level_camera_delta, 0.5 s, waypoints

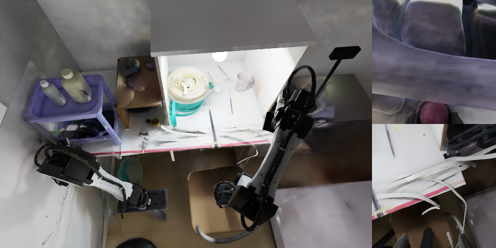R 315 686 377, 13 87 47, 96 0 -28, 48. L -549 921 373, -22 51 83, 97 0 26, 34. Camera 938, -2 87 49, 100 2 0

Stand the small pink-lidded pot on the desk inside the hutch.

R500500500500500500501 L540479464497508495480
